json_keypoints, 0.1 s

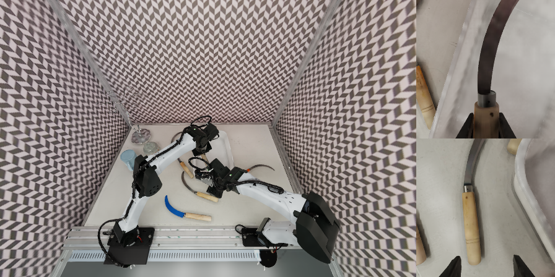R 198 -67 102, 15 36 -92, 93 -36 2, 47. L 403 -8 136, 37 6 -93, 42 -90 11, 23. Camera -42 -58 798, 63 1 -78, 0 -100 -1
{"right": {"points": [179.4, -109.8, 212.6, 166.6, -54.9, 101.6, 228.9, -78.6, 102.7]}, "left": {"points": [357.6, -14.6, 246.9, 411.5, -26.9, 138.2, 393.7, 11.8, 133.5]}}

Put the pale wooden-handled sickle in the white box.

{"right": {"points": [179.0, -109.5, 206.5, 161.7, -57.2, 94.6, 225.6, -80.2, 94.6]}, "left": {"points": [354.7, -16.5, 250.4, 403.9, -20.0, 140.6, 395.9, -1.8, 138.2]}}
